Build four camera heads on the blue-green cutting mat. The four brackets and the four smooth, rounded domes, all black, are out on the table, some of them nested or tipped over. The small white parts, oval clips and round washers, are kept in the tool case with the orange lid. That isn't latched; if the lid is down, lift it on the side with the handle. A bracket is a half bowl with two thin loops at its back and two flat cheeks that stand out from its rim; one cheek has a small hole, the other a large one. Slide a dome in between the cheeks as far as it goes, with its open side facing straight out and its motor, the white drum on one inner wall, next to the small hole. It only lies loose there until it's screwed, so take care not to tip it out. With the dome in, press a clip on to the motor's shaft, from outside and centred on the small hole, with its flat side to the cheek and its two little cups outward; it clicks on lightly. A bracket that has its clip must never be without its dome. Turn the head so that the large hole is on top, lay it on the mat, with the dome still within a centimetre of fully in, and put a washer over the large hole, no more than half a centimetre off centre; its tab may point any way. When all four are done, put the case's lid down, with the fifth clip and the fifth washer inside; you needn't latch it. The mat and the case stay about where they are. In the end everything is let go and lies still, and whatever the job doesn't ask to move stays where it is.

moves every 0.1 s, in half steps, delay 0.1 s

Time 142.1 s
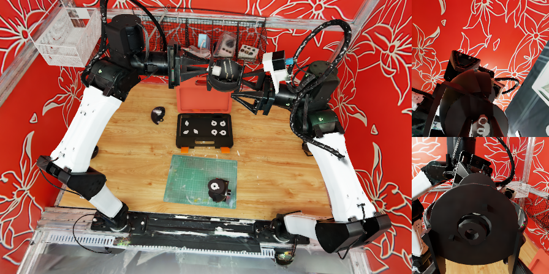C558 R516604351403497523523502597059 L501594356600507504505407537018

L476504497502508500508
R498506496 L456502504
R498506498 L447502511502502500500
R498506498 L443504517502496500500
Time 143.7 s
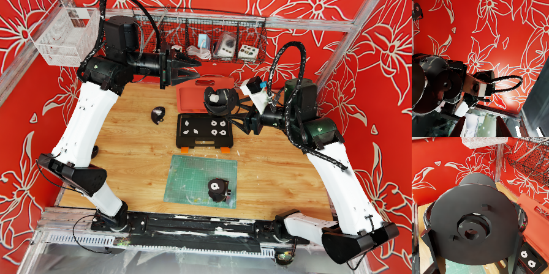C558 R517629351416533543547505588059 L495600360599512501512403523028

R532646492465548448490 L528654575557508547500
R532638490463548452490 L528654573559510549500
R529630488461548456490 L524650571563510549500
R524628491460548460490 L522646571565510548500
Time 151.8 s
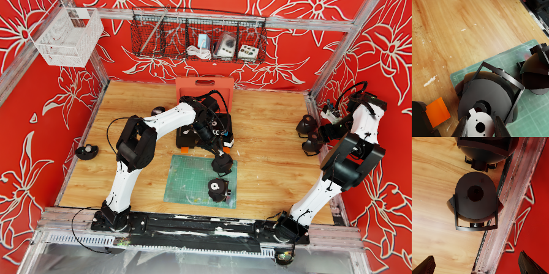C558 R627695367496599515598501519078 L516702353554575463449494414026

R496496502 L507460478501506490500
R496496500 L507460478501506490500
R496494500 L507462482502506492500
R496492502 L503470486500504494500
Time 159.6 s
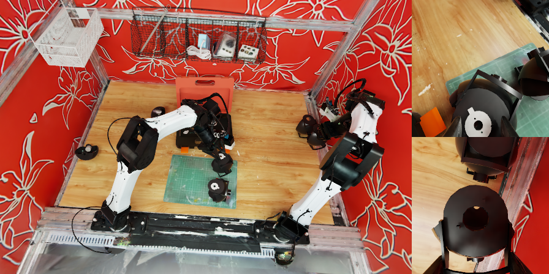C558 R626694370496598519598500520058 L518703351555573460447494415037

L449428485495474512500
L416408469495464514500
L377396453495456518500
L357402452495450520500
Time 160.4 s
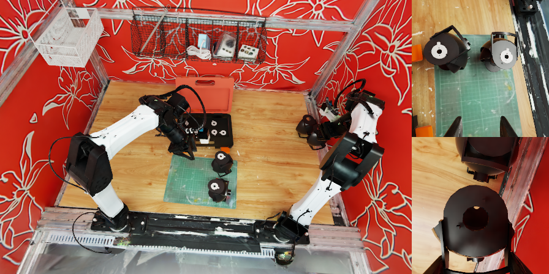C558 R626694370496598519598500520058 L487684342554581476486480403036

L328506508486430535500
L330510506486432537500
L332510505484432537500
L332512503484432537500
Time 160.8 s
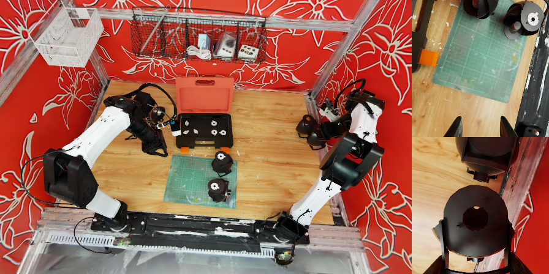C558 R626694370496598519598500520058 L461685345547588489527474407036

L330512504484432537500
L330512502484432537500
L332510499484430537500
L334508501484430537500
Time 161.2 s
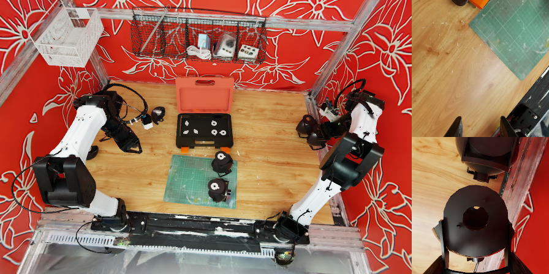C558 R626694370496598519598500520058 L434687349534594497564474428036

L334506507484428537500
L333506515484428539500
L333510521484426537500
L335512525486426537500
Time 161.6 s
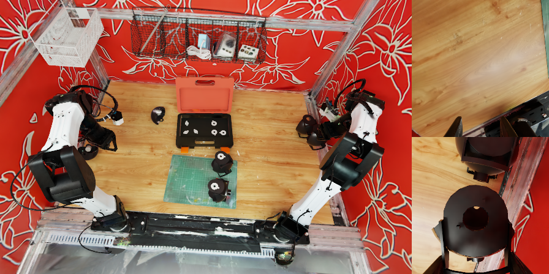C558 R626694370496598519598500520059 L408689351519598498590482461036

L348524537488430535500
L360534546490434535500
L385546559492446531500
L403552564493452526500
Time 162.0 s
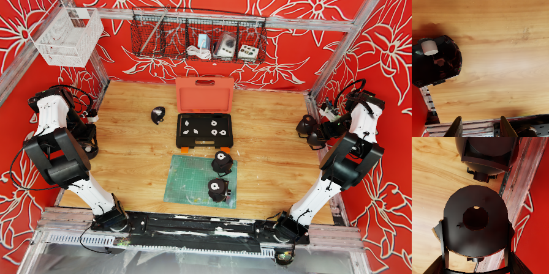C558 R626694370496598519598500520059 L387694357506600493600494495036

L421548561495462522500
L431542554499468520500
L444528541501476518500
L454520531501480514500
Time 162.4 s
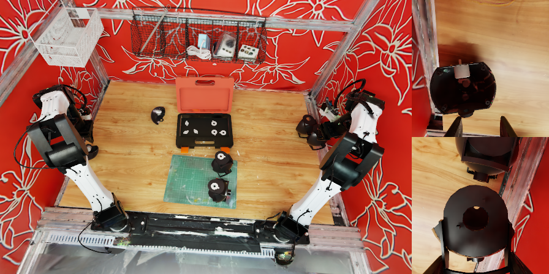C558 R626694370496598519598500520059 L377703366500599488599501512036

L463508520503486512500
L471502514503490510500
L476498505502494508500
L478496503502496508500
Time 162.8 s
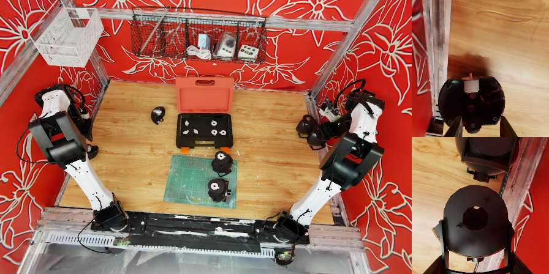C558 R626694370496598519598500520059 L374706369498599488598504518036

L480498501500496506500
L482498501500496506500
L482498501500496506500
L486498499
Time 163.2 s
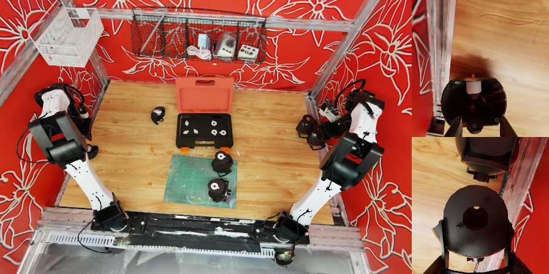C558 R626695370496598519598500520059 L373706370497599488598505518036

L490500501
L494500502
hold
hold
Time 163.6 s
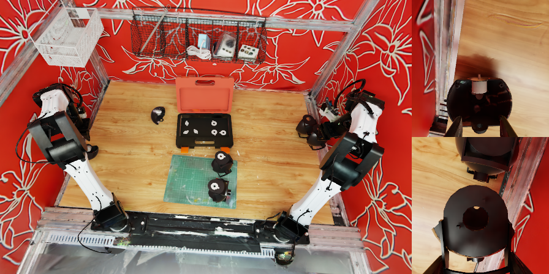C558 R626695370496598519598500520059 L372705370495599488598507519036

hold
hold
R473496512508490506490 L496510506506498502500
R445492525519482511490 L491520513512496505500
R395488528527468517490 L494538504512496505500
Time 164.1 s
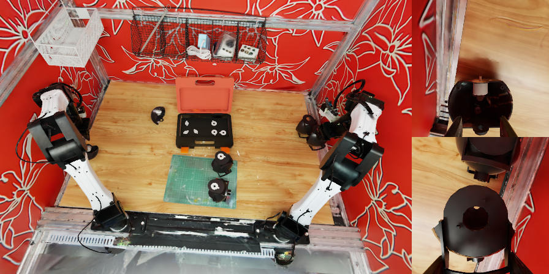C558 R625696370494598518598502521059 L371706371494599489598508520036

R354470532537456520490 L499550490508496504500
R328450534545450519490 L501544490508498504500
R324442538551448521490 L498532498510498503500
R326448538551448523490 L494522502510498503500
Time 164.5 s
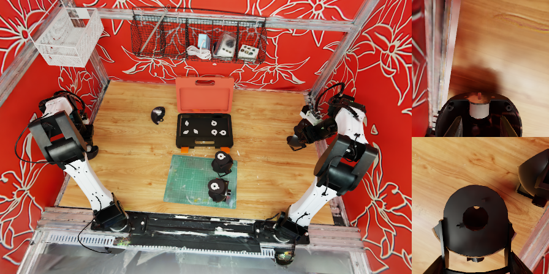C558 R603698371480595524591509539059 L371716368494599489597508522036

R328454536549448525490 L496518500508500504500
R326456536548448525490 L500516496
R324452536549448525490 L504516494502500500500
R324450534550448527490 L504506494
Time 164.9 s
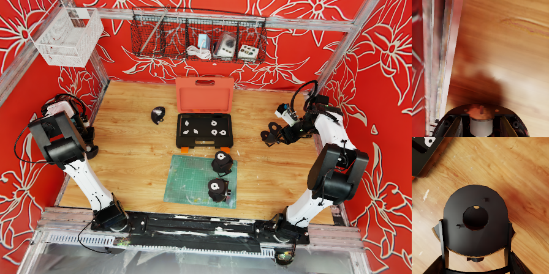C558 R576696373463587531577510563059 L370720369493599492597509523036

R324448532550448527490 L504502496
R325448528548450529490 L506502494
R327448526548450529490 L506502492
R337448521544454530490 L508502492
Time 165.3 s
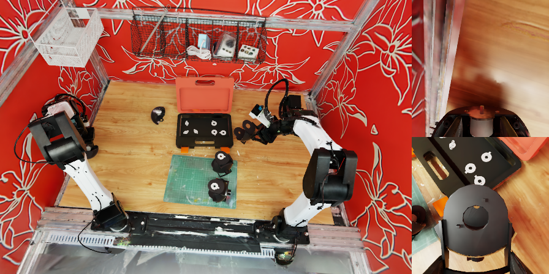C558 R549695375445577532556506583059 L370720369493599493597509523036

R349448519540458528490 L507502490
R371454517534464526490 L506500492500500498479
R387466514525468523490 L504496496502500500479
R414476511519476519490 L502492498502500500488
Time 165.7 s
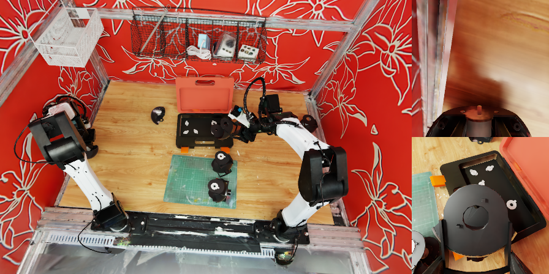C558 R527692376432567529536496593059 L371721368493599491597509523024

R430476510515482517490 L504492496500502500493
R452468509515488515490 L506480492498502498493
R464468508511490513490 L507470490496502498493
R474470507509492512490 L508448492498500498490
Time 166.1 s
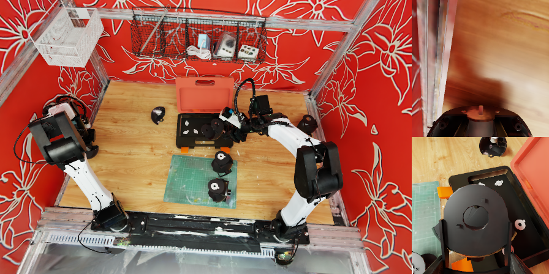C558 R519693377427563527529494595059 L371721367493599491597509523022

R478472505507494512490 L504428496500498498490
R480470505509494510490 L508414508508488500504
R480468505509494510490 L517410511512480499500
R480470505509494510490 L556422497514470493490
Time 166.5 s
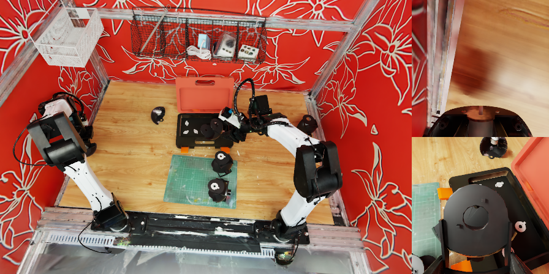C558 R518693377426563526529494596059 L371714367494599491596508525022

R482470505509496510490 L589432485515462487490
R488474507506498508490 L625444475515456481504
R494480506504498504490 L649452470513452477500
R498486504 L657458473511448473490
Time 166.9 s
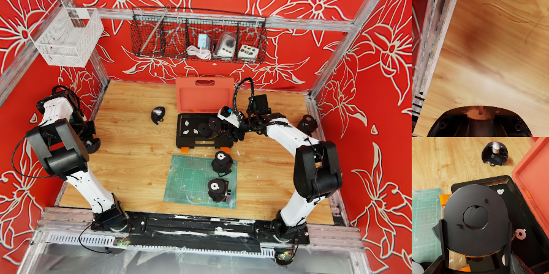C558 R516691377424559526527493596059 L382704365498600499591503542022

R500494500 L659458477508444471490
R502502496 L657458485504444470504
R504504496 L658458491502444468500
R502504496 L654460499496446466490
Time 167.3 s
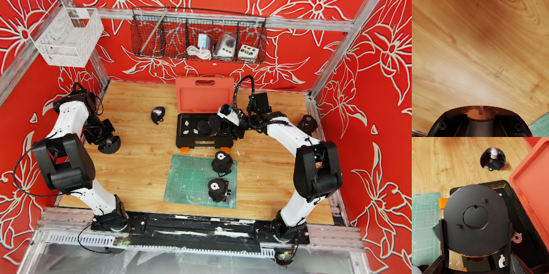C558 R516689378423558527527491596059 L406697363508599506579490561022

R504504496 L650462504492448466490
R502504496 L645460512488450467504
R502504498 L644454524486450467500
L644448538484452467490
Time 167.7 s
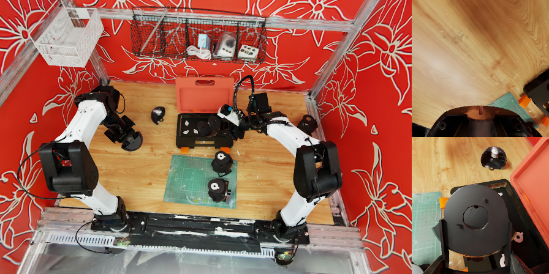C558 R516689378423558526527492596059 L429692364520598507563482576022

L645456542478454467490
L645462544470456468504
L643464544464458470500
L641462552464460472490
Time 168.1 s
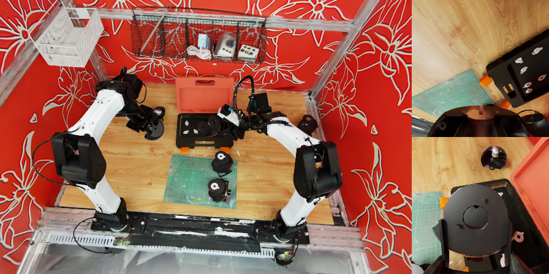C558 R516689378423559526527492596059 L450685372532594506544479587022

L639462554464464474490
L627470553471472478504
L615478552477480479500
L588496525479486487490
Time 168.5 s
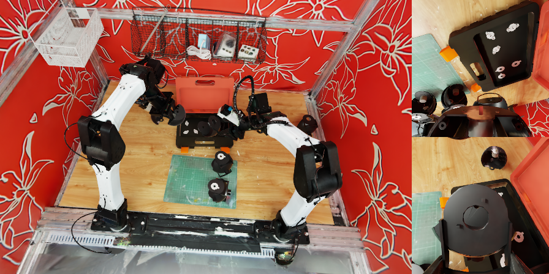C558 R516689378423559526526492596059 L471680385543590503529483594022

L568510504481492491490
L547518483484496495504
L537516482488500497500
L527514486492502496490
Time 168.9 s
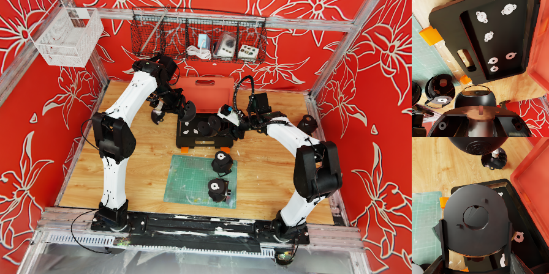C558 R516689378423559526526492596059 L480680387545589500524487596022

L522514491492502496490
L520514493492502496504
L518510493494502496500
L518510493494502496490
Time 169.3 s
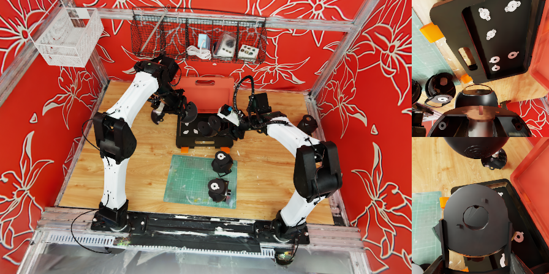C558 R516689378423559526526492596059 L480681387545589500523488597022

L518510493494504496490
L518510493494504496504
L516510495496502498500
L512508497496502498490
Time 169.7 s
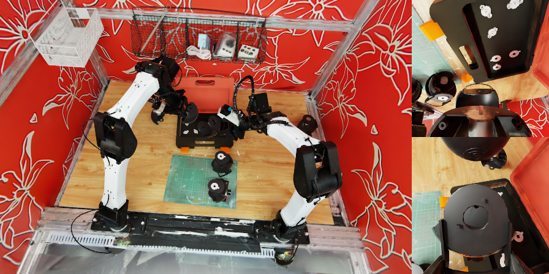C558 R516689378423559526527492596059 L482682386546589498524490597022

L506500500
L502498502500500498504
L498496502
L498494502
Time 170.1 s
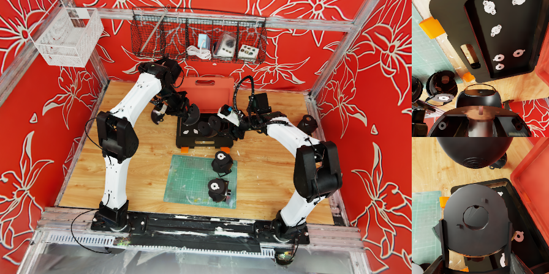C558 R516689378423559526527492596059 L483683385547588496525492597021

L498494502502500500490
L498494502
L498494502502500500504
L498496500
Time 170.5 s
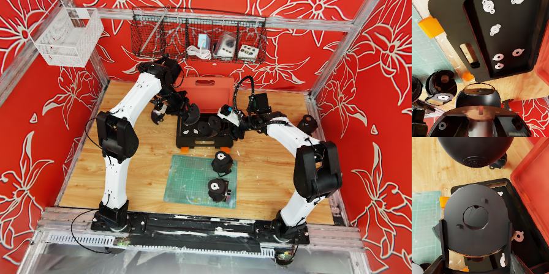C558 R516689378423559526527492596059 L483682386547588496525491596021

hold
L498498500500500500490
hold
L496506500500496508504
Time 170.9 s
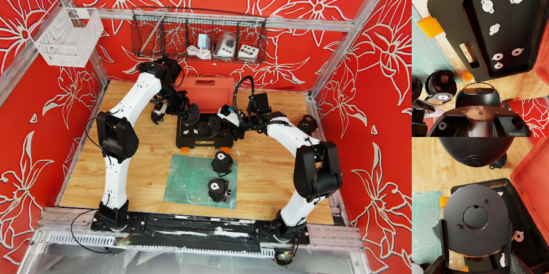C558 R516690378423559526527492596059 L483682386547588497525491596021

L496512498501492516500
L506518498501494520500
L520522493501496522490
L526520493501498518490
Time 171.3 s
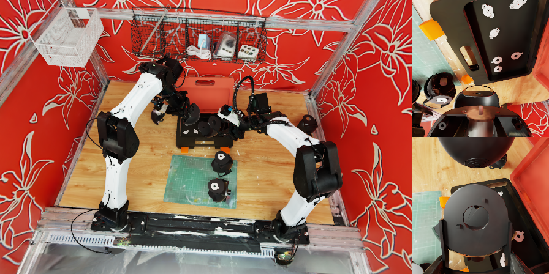C558 R516690378423559526527492596059 L484683386543590498523491597022

L520524493499498516504
L506522498499498514500
L496518502499496510500
L494514504498496508490
